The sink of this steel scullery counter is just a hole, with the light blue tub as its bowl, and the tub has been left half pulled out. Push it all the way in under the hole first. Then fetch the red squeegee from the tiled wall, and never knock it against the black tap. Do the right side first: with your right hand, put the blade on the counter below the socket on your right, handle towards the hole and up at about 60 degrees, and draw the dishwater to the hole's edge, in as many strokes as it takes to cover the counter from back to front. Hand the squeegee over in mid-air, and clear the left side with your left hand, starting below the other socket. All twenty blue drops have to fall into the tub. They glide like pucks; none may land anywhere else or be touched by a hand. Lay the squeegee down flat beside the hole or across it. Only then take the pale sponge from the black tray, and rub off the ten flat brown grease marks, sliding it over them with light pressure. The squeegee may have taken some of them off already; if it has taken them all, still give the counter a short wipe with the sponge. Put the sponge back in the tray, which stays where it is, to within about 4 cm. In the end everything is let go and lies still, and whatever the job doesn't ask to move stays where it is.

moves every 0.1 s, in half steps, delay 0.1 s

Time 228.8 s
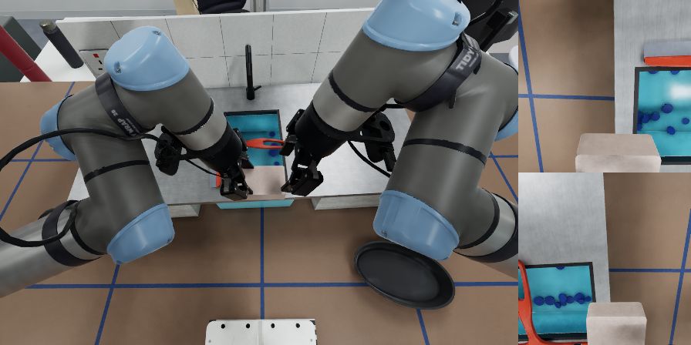C561 R513604308466594500499500400080 L497616309534594500499500600058

L505498494
L502498496
L501500497
hold
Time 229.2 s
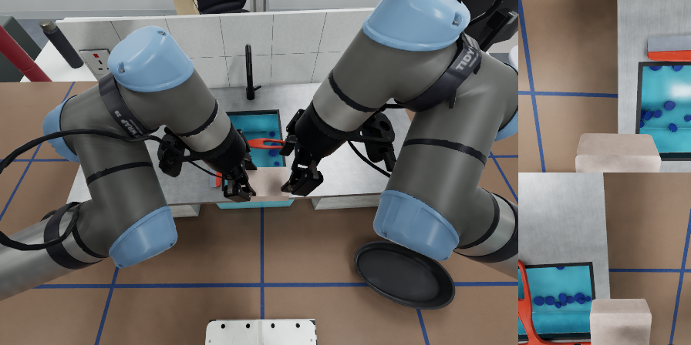C561 R513604308466594500499500400080 L498615308534594500500500600058

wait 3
R491524501
R474568501
R467592501
R473582499
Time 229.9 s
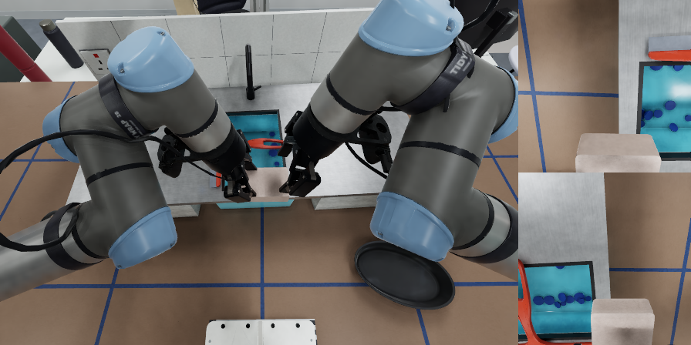C561 R511607308466594500500500400080 L498615308534594500500500600058

R482560498
R490536500
R496520498
R499510498
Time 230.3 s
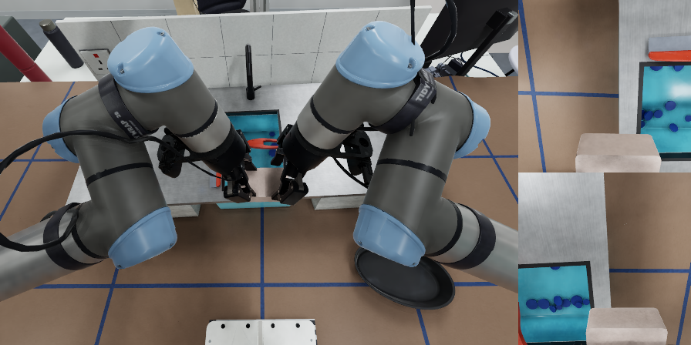C561 R509615308466594500500500400080 L498615308534594500500500600058

R500506500
hold
hold
hold
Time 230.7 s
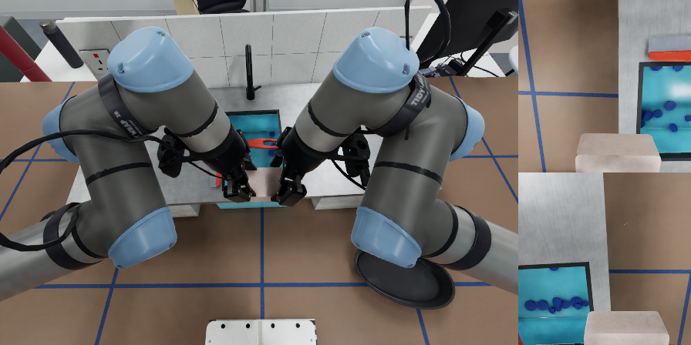C561 R508616308466594500500500400080 L498615308534594500500500600058

hold
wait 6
R500498500501500502460
R500500500501500502460
R500500500501500502460
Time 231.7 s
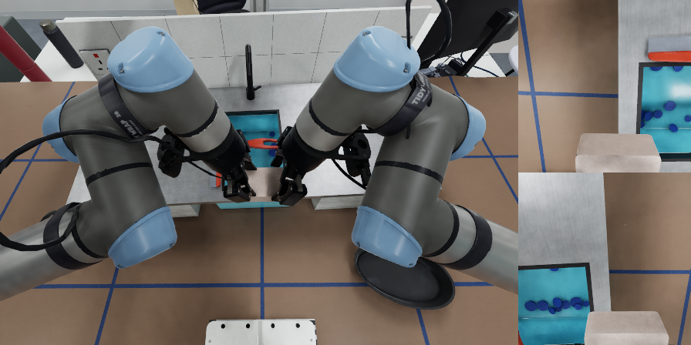C561 R509616308466594500500500400080 L498615308534594500499500600058

hold
R500502500500500500460
R500502500500500500460
R500502500499500498460
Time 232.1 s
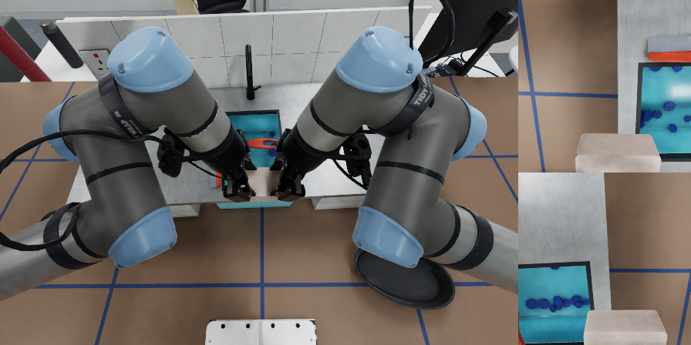C561 R508615308465594500500500400058 L498615308534594501499500600058

R500502500499500498460
hold
hold
hold
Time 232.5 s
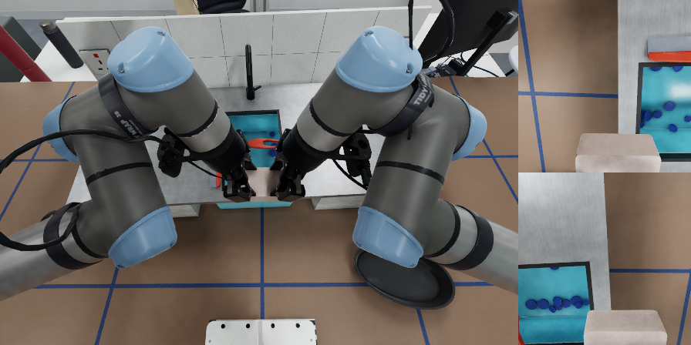C561 R509615308466594500500500400058 L498615308534594500499500600058

hold
hold
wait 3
L500500500499502498522
L500500500499502498522
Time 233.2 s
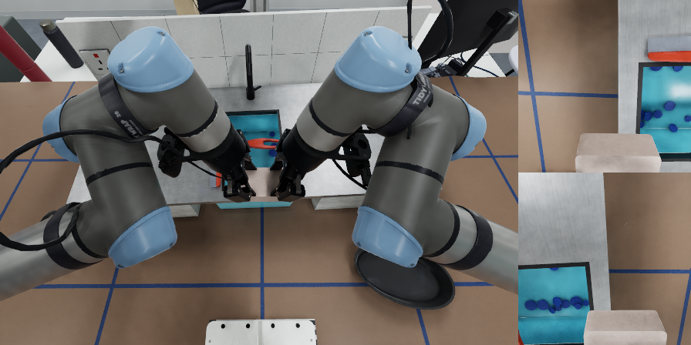C561 R509616308466594500500500400058 L498615308534594500499500600058

L500500500499502498522
L500500500500500500522
L498500501500500500518
L498502504
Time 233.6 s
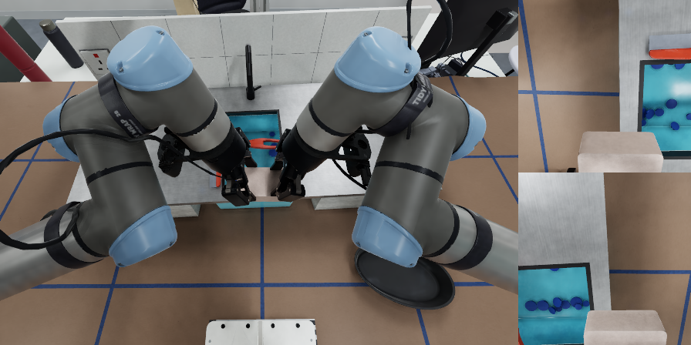C561 R509616308466594500499500400058 L498615308535594499500500600078

L498502504
hold
hold
hold
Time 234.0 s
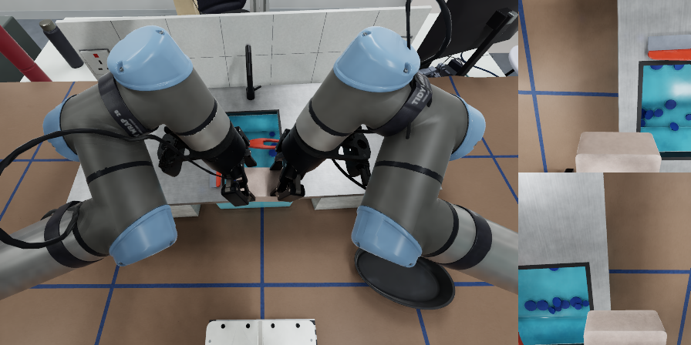C561 R508616308466594500500500400058 L498615308535594500500500600080

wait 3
L496488498
L492476498
L489466498
L486456497
L484452498
L484450498
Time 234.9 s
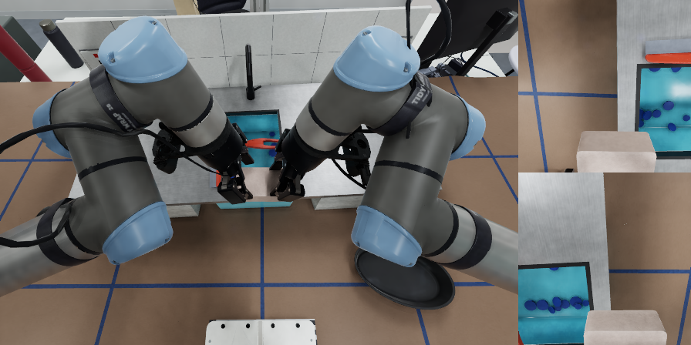C561 R508616308466594500500500400058 L497612309534594500500500600080

L484450498
L486448497
L490458500
L494470499
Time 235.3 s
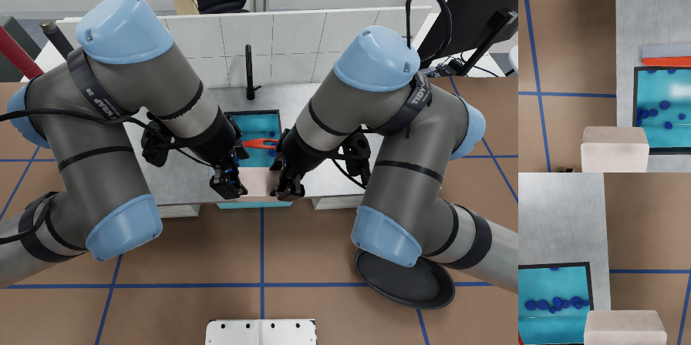C561 R508616308466594500500500400058 L494607309534594500500500600080

L499480498
L501488497
L502492499
L502494499
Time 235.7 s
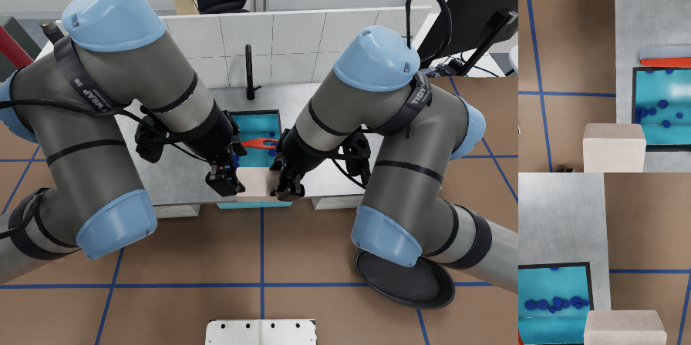C561 R508616308466594500500500400058 L494605309534594500500500600080

L502496499
hold
hold
hold
